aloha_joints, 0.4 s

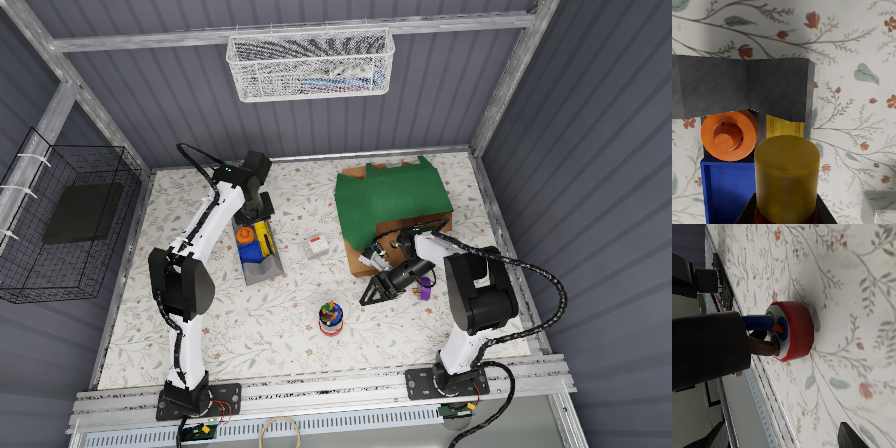R joints 10 103 55 -65 -57 -33, 198 -128 75, -35 79 -50, 31 -41 -86, 61. L joints -21 125 119 -74 -6 -37, 440 157 122, 20 5 -98, 28 -96 0, 28. Camera -87 -37 962, 51 -2 -86, -7 -100 -1
[-0.368, 2.188, 2.084, -1.297, -0.112, -0.640, 0.31, 0.174, 1.797, 0.962, -1.128, -0.993, -0.577, 0.65]

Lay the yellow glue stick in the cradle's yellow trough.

[-0.367, 2.183, 2.037, -1.251, -0.112, -0.632, 0.26, 0.174, 1.797, 0.962, -1.128, -0.993, -0.577, 0.64]
